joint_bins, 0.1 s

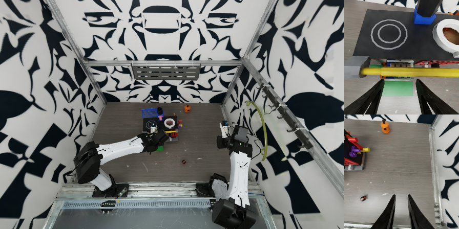R joints -23 52 53 -55 -17 -22, 238 -349 208, 62 4 -79, 7 -100 0, 25. L joints -56 94 66 -39 -35 -54, 284 53 135, 65 5 -75, 8 -100 1, 68. Camera -129 -46 891, 63 -2 -77, -1 -100 1

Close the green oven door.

128 128 128 128 128 128 70 128 128 128 128 127 128 194
